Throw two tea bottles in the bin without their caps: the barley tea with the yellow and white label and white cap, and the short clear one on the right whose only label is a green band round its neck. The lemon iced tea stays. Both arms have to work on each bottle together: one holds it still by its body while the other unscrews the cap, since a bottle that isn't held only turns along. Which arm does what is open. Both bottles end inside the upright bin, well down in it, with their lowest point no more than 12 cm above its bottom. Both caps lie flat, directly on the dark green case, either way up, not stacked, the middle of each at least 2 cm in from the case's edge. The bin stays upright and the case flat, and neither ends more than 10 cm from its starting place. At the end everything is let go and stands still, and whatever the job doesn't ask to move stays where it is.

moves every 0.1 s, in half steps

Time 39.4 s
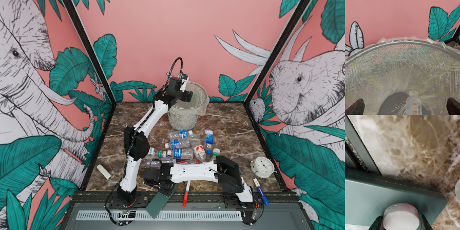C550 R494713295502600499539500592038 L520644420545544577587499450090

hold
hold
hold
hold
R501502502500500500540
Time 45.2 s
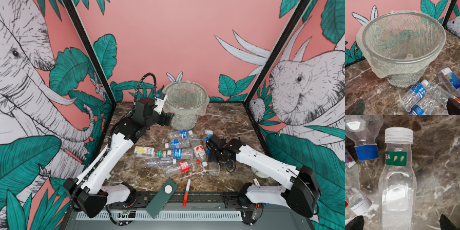C550 R565699329509597521596497472083 L491633369544545577587500450090

R495484508507500502500 L501520504493500505500
R495486508 L501518504493500503500
R497488508 L502516506494500502500
R496488506 L501508504
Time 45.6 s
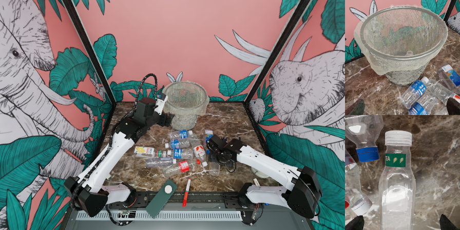C550 R566698330509597522596498471083 L491635369544548576587500450090

R494488507
R494490507
R494490507
R494490507
R494490507
R494490507
R495490504
R497494503
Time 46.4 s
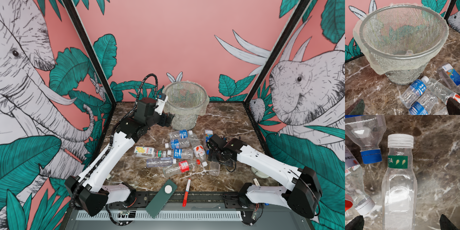C550 R565697331508597523596499471083 L491636370544549576587500450090

L502496499
L500496500
hold
R499514503500500500490 L500496500
R498532507500500500490 L500496500
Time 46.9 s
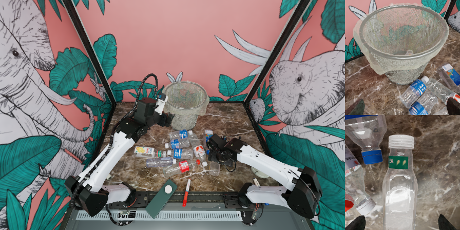C550 R565697331508597524596500471077 L491636370544549576587500450090

R501556513500498500494 L500496500
R505574513
R505576513
R500562515 L500496500
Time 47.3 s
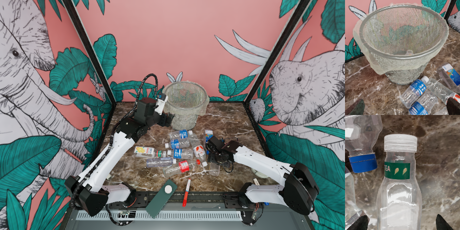C550 R566706333509597523596498471074 L491636370544549576587500450090

R497552514
R498544511
R500540506
R501536504
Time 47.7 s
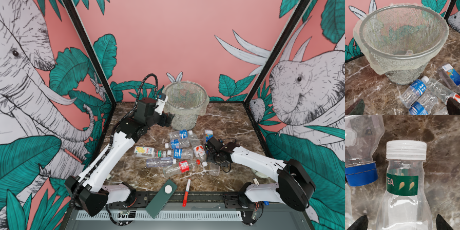C550 R565711335508597525596500471074 L491636370544549576587500450090

R503530501
R506530498
R505532496
R506534493
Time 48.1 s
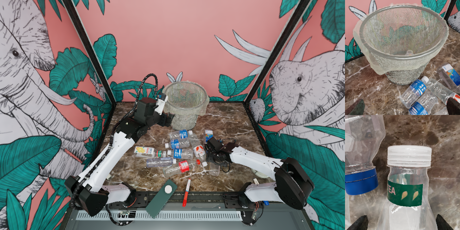C550 R565713336508596526596500471074 L491636370544549576587500450090

R506532493493498498500
R506524493
R505520492
R505518490
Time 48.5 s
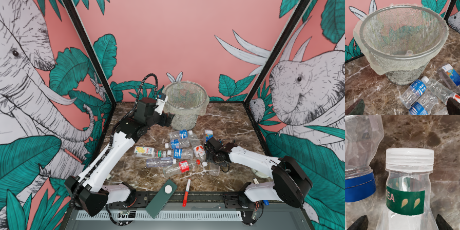C550 R565714337508596526596500471074 L491636370544548576587500450090

R504518488
R504518488
R506518487
R506518487494498500500
R506518487494498500500
R506518487494498500500
R506518487494498500500
R505518485494498500500
R504514488494498500500
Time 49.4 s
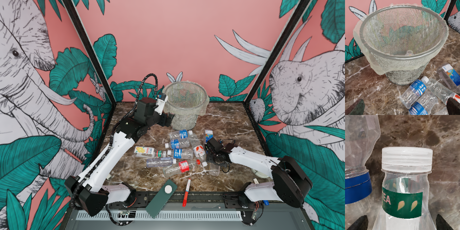C550 R566715337508596525596499471074 L491636370544548576587500450090

R499510492
R499510492
R499510492
R499510492
R499510492
R499510492
R499510492
R501508491
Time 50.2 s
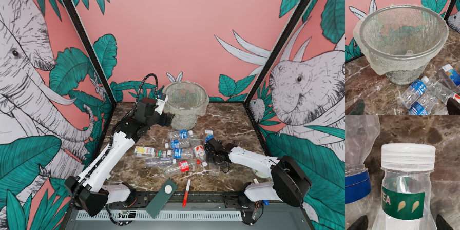C550 R566716336508597524596499472074 L491636370544548576587500450090

R500506494
R501502497
hold
hold
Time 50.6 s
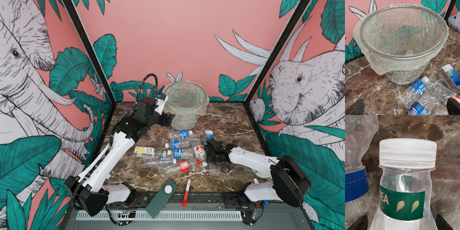C550 R566717336507597523596499472074 L491636370544548576587500450090

R500500500500500500460
R500500500500500500460
R500500500500500500460
R502500499500500500460
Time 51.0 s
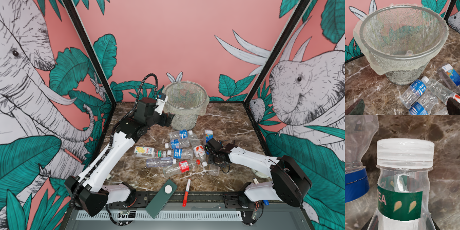C550 R566717336507597523596499472051 L491636370544548576587500450090

R500500500500500500460
R500500500500500500460
R500480494 L505502496505506502482
R498458490 L510504492510512505482
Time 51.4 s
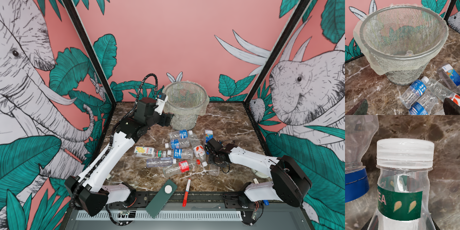C550 R566716335508597523596499472051 L492635370544548576587500450078

R497430486 L518508485518522508490
R490404487504498500490 L522516479521530511500
R491412488 L522518480520530512500
R497426486506490498490 L529516480524534512500
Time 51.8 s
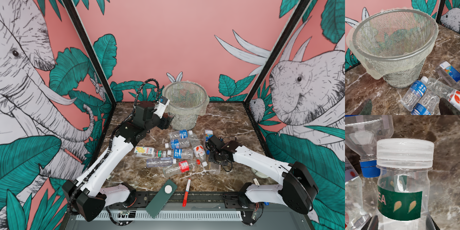C550 R564705334505597525597501475051 L493637367550543575580508441073

R503438486506482493490 L534516478529538514500
R499442492512468493490 L537520473534544515500
R493442503519458495490 L538516470536546516500
R494446511523454493490 L540512469538548515500
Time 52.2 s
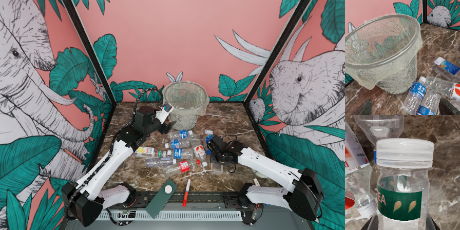C550 R563699332502596529599501489051 L498640364561538569567522429073

R491448516525450492490 L540510469538550515500
R489450517527450492490 L539514468538550515500
R486448518529448493490 L540516465538550515500
R485446521531448497490 L536518465538548515500
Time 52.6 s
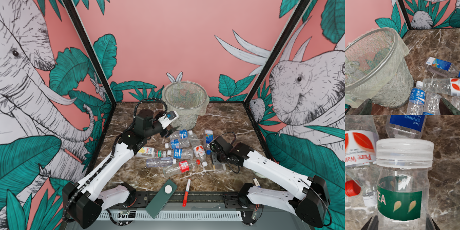C550 R562694333496593537599499514051 L504642359574532559547538421073

R483448522531446497490 L534518465538548515500
R483450522529446497490 L534518465537548513500
R482454520529446497490 L532520466537548513500
R479456517527446498490 L534526465536548516500
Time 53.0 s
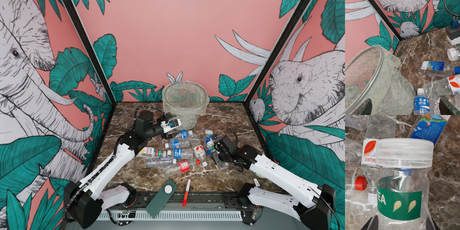C550 R560688334487588545592494538051 L508642355584526547527555421073

R476456516525446499490 L534534465534548517500
R475456514526446501490 L534540465533548517500
R474454515526446501490 L534544465531548518500
R472450515527444504490 L535544463531548518500
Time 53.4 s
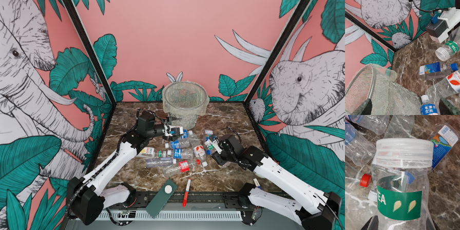C550 R559684335477585548580488559051 L513644351591526534507570429073

R470450516527444504490 L534544461531550518500
R469446514527444504490 L534540461533550517500
R466444513529442504490 L535534458531550518500
R465438514530442505490 L536532460531552518500
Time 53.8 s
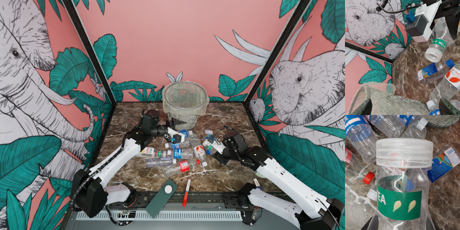C550 R558682336467582547563482576051 L518647348594528519488581443073

R463430516533440507490 L535534463529552519500
R463424516534442510490 L536540466527550520500
R463424516532444511490 L534544465523548519500
R466436513528454511490 L524542467515538516500
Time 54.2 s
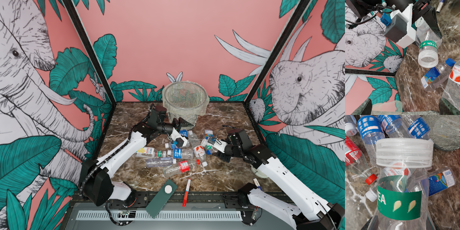C550 R556677337456578544543475587051 L524649347594533505471588463073

R468444511523464510490 L516538470510534513500
R471450507521472509490 L512538472507530512500
R476450509519478510490 L515534473505530513500
R478450511519482510490 L515536473503528512500
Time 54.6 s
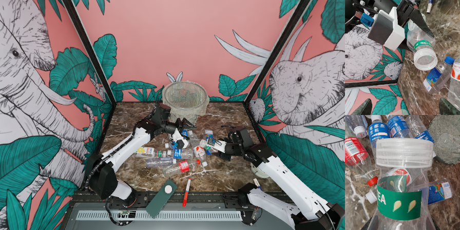C550 R555675337451576542532471590051 L526650346593537498464590476073

R481454512514486509490 L515536473503528512500
R482458509513490510490 L512536472501528513500
R485460510513494510490 L509534473498522511500
R486462508513496510490 L504530471493518509500
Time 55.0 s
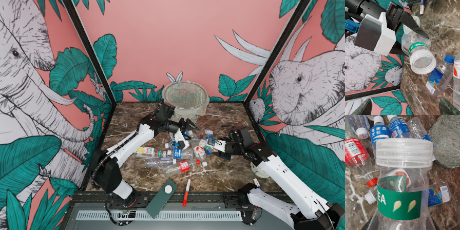C550 R554675338449576541529470591051 L529652346591541493459590486073

R486462508511496511490 L498528473488512507500
R487462510511496511490 L497526475487510505500
R487462510511496511490 L498524477485508506500
R487462510511496511490 L498524479485508506500
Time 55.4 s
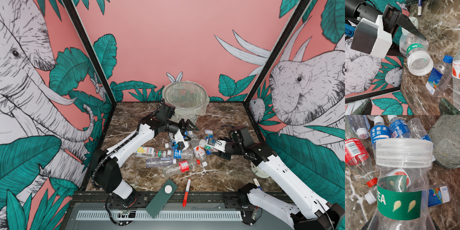C550 R554675338449576541528470591051 L529652345591541492458590488073

R486462508510496509490 L498522479485508506500
R486462508510498509490 L498522479484508504500
R487462510510498509490 L500522478484508504500
R488462509510498509490 L500524478483508505500
R488462509510498509490 L498524479484506504500
R488462509510498509490 L498524479484506504500
R488462509510498509490 L500524478484508504500
R488464509510498509490 L498524479484506504500
R486464508510498509490 L498524479484506504500
R486464508510498509490 L498524479484508504500
R488464509510498509490 L498524479484506504500
R488464509510498509490 L500524478484506504500
R488464509510498509490 L498524479484506504500
R488464509510498509490 L498524479484506504500
R488464509510498509490 L498524479484506504500
R488464507510498509490 L498524479484506504500
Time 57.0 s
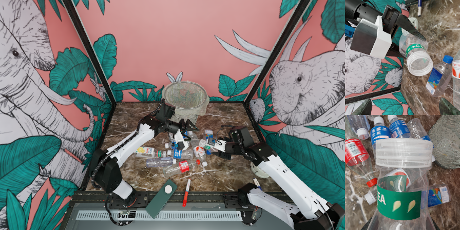C550 R554674338449575541528470591051 L529652345591541492458590489073

R486464508510498509490 L498524479484506504500
R488464509510498509490 L499524481485506506500
R488464509510498509490 L498524484485504506500
R488464509510498509490 L499520487489504504500
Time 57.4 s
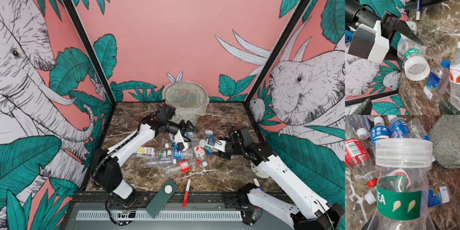C550 R554674338449575541528470591051 L529653343590542489457589486073

R488464507510498509490 L499514492493502503500
R488464509510498509490 L498514494493502503500
R488464509510498509490 L498514494493502503500
R488464509510498509490 L498514494493502505500
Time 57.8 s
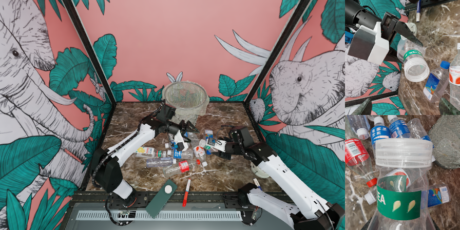C550 R554674338449575541528470591051 L529653343590542488457589486073

R486464508510498509490 L499514496495500504500
R486464508510498509490 L499512496495500504500
R488466507510498509490 L499510496
R490470508509498507490 L499510498
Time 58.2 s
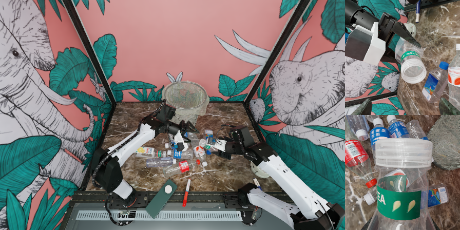C550 R554673338448575541528469591051 L529654343590542488457589485073

R490470506509498507490 L499510496
R490470506507498508490 L502514495490498502500
R490472506507498508490 L508518493484496502500
R490472506507498508490 L517526489473492502500
R490474506507498508490 L523526489467488502500
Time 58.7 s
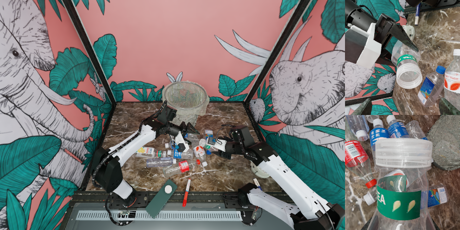C550 R554673338448575542528469591051 L530656341590542486456587477073

R490474506507498508490 L531528490462486502500
R490474506507498508490 L532526494464486501500
R490474506507498508490 L526520501474488499500
R490474506507498508490 L523516504483490500500
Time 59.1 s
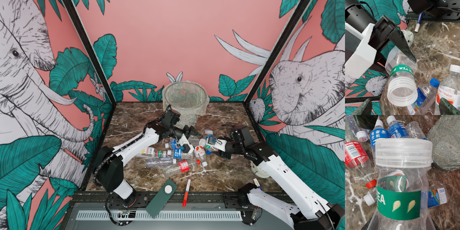C550 R553673338447574542528469591051 L534660338590540483456581462073

R491476506507498508490 L522512506491492499500
R493482505507500506490 L522512506494492500500
R496488501 L520516507494492502500
R498492501 L514516509497492503500
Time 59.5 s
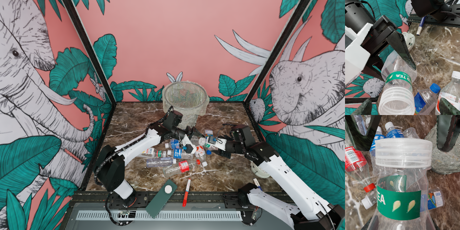C550 R553670339446572543528467590051 L537660338591539482458580458073

R500496500 L515516511499494503500
R500496500 L516518509501494502500
R500496500 L516518509501494502500
L511514511503494503500
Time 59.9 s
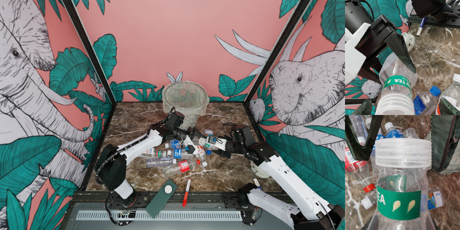C550 R553670339445572543528467590051 L539661337591538482458579457073

L507512512503494503500
L503510514503494503500
L503508514503494501500
L503508512503494501500
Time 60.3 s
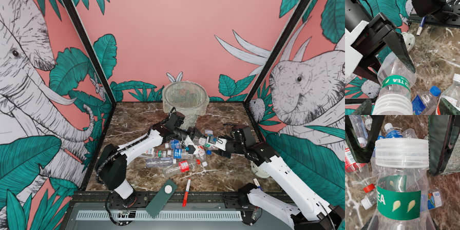C550 R553670339445571544529466590051 L539662337591538482458579457073

L503508512503494501500
L503510512503494503500
L502510510503494503500
L502510510503496503500
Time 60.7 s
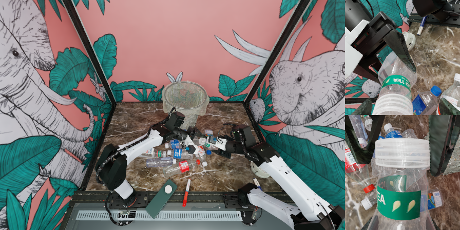C550 R553670339445571544529467590051 L539662337591538483458580456073

L502510510
L502510510
L502510510
L502508510
L501506508
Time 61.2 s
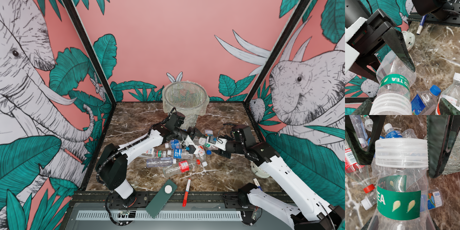C550 R553670339445571544529467590051 L540662338590539483457579456073

L500504506
L500502506
L500502506
L501502504
L501500504
L500502504
L501502504
L501500504
L501502504
L501500504
L501500504
L496484506501494504500
L492466507499492509500
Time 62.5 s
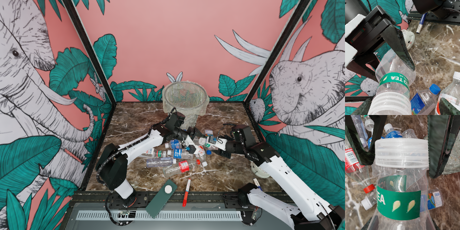C550 R552670339445571544529467590051 L539663338590540484457579456073

L492466507499492509500
L495468504500494506500
L494488500500496504500
L493494498
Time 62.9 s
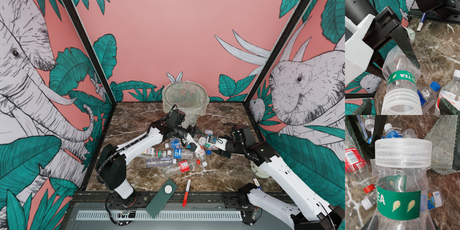C550 R553670339445571544529467590051 L539660339589543485456577454073

L496490500
L496488501
L498488501
L498488501
L498488501
L498488501
L498488501
L498488501
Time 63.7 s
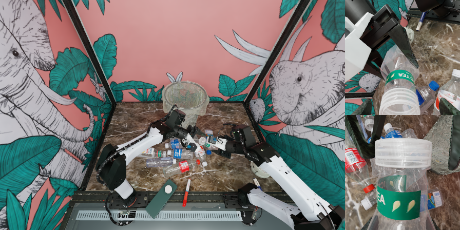C550 R553670339445571544529467590051 L539660339589543486455577454073

L498486501
L497486499
L499488498
L499490498
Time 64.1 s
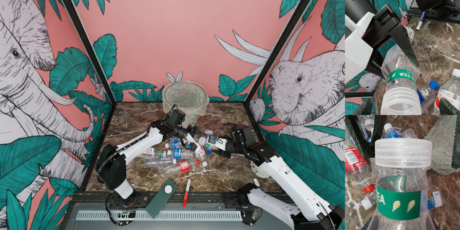C550 R553670339445571544529467590051 L539660339589544486455577454073

L499490498
L499490498502500499460
L499490498502500499460
L499490498502500499460
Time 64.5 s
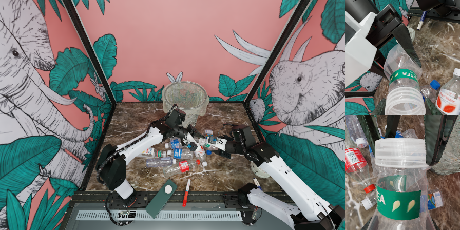C550 R552670339445571544529467590051 L539659340589544487455577454039

L497494497500500500461
L497494497500500500462
L497494497500500500462
L497494497457480506490
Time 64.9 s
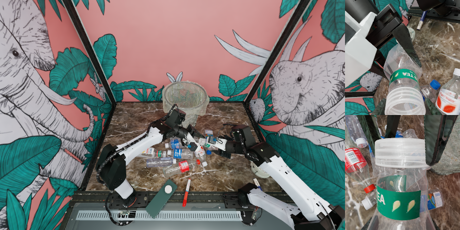C550 R552670339445571544529467590051 L539659340589544487455576453039

L497494497416460511490
L497494497380442517490
L495494498359432519490
L496494500349428520490
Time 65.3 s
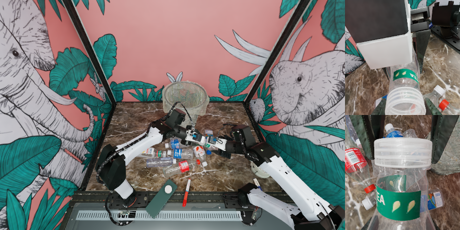C550 R552670338445571544529467590051 L539659339589544487468539413039

L495494498347428521490
L496494500347428521490
L495494498347428521490
L495494498347428521490
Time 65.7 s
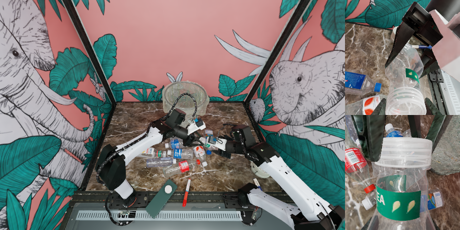C550 R552670339445571544529467590051 L539659339589545487503467405039

L495494498349428520490
L495494498349428520490
L497494497349428520490
R496498500 L499494496348428518490
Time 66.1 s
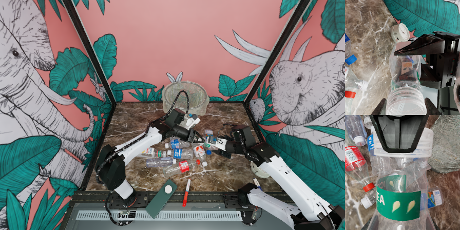C550 R553670339446572544529467590051 L538659340588545487536417457039

R496498500 L499496496348428518490
R496498500 L499496496389450513490
R496498500 L499496496432470507490
R496498500 L499496496467486502490
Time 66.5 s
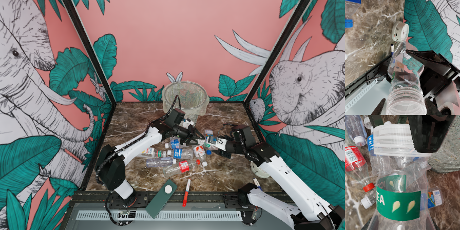C550 R553670339446572544529467590051 L538659339588545487546412513039

R496498500 L499496496483494500490
L499496496491498499490
L499498496
L499498496
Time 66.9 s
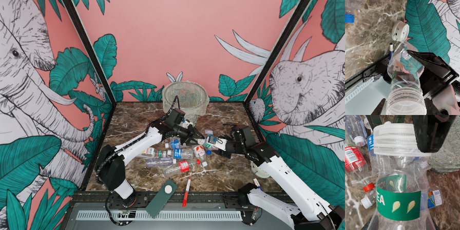C550 R553670339446572544529467590051 L538659339588545487547414519039

L499498496
L499498496
L499498496
L500498496
hold
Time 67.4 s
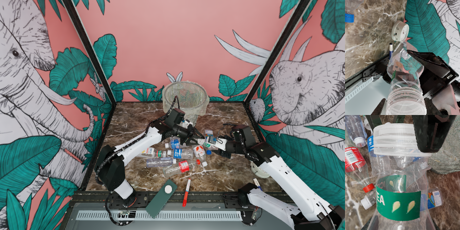C550 R553670339446571544529466590051 L538659339589545488546414519039

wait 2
R506502498 L489494498
R512506497 L475488501
R521510498 L454482499502506499490
R533514498 L440480495503508501490
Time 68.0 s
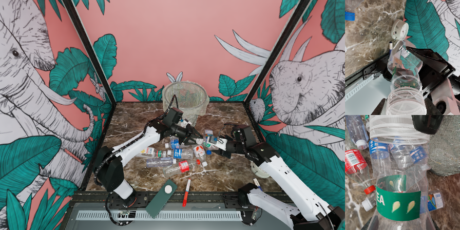C550 R553670339443570544530467590051 L534657339589544486546414519039

R527492515500506500490 L437494477511518506490
R511474523499508503490 L441506463517528511490
R496452538498510507490 L452518454520532514490
R487432548500514511490 L458526454521532515490
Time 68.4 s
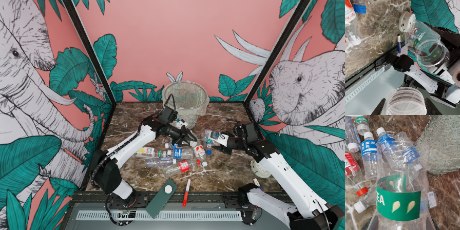C550 R554666344443568546534468588051 L527658334584549480552415509039

R484426553501518513490 L461528455520530514490
R491444538499516509490 L470520467517524511490
R491448538497518510490 L470520467519524510490
R490446540497520510490 L470524467520524512490
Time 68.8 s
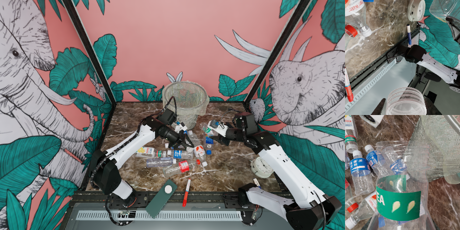C550 R550656352441562551542470586051 L522661329579555473556417496039

R485436551498522511490 L466528464523526515490
R493446543498520507490 L469524471518522514490
R495448543498522507490 L469528469518522514490
R494446545498522507490 L468532467519524516490
